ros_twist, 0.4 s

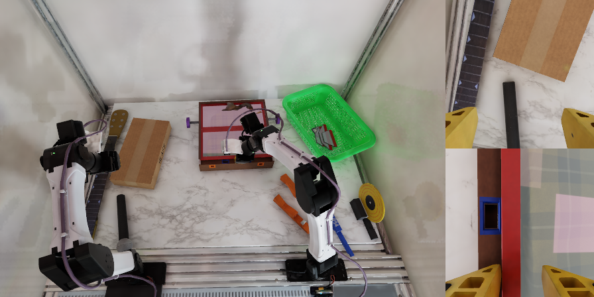R 425 -53 79, 21 42 -88, 97 3 25, 31. L 295 388 251, 40 8 -91, 18 -98 0, 60. Camera -104 1 986, 52 0 -85, -2 -100 -1

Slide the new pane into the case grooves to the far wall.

right_twist: {linear: {x: -0.044, y: -0.007, z: 0.067}, angular: {x: -0.05, y: 0.15, z: 0.02}}
right_gripper: {position: 0.031}
left_twist: {linear: {x: 0.000, y: 0.000, z: 0.000}, angular: {x: 0.00, y: 0.00, z: 0.00}}
left_gripper: {position: 0.060}
